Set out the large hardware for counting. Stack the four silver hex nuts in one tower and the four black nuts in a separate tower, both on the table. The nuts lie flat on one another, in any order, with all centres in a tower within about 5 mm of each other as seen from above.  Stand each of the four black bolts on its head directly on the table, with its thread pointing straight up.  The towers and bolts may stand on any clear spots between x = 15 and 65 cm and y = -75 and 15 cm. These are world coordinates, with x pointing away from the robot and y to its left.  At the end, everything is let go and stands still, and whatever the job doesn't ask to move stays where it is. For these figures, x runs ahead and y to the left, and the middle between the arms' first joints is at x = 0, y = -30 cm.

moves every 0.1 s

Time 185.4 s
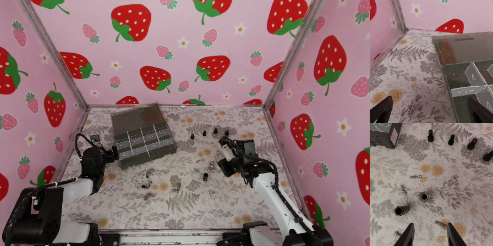C550 R541692353470579553587501549044 L403696378478538590597502523095

done
